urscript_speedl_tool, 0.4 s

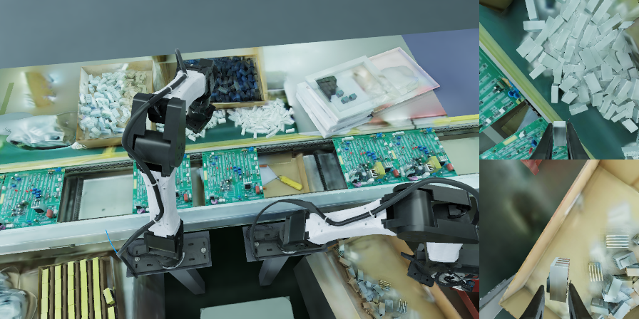R 546 960 166, 31 95 1, -50 18 -85, 21. L -132 798 561, -17 98 8, 49 1 87, 12. Camera 1106, 0 87 49, 100 -1 0

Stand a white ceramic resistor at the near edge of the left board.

speedl(in_tool([-0.093, -0.071, -0.238, -0.04, 0.00, -0.65]), a=5) # right
rq_move(225) # right
speedl(in_tool([-0.065, 0.033, 0.012, -0.07, -0.04, 0.74]), a=5) # left
rq_move(255) # left
